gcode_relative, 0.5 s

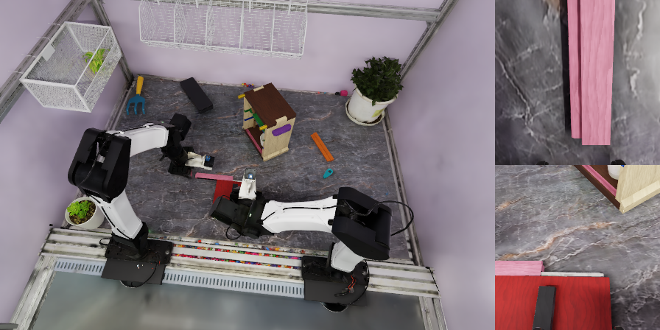R 203 -9 93, 81 8 -58, 3 -100 -9, 38. L 290 203 23, 2 -20 -98, -100 3 -3, 35. Camera -160 -30 888, 50 3 -87, 10 -100 2

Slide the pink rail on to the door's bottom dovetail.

T1 G91 G1 X-21.2 Y35.5 Z-27.5 A-1.8 B2.0 C-0.5 S38.0
T2 G91 G1 X0.4 Y0.4 Z0.4 A0.1 B0.0 C0.1 S24.6
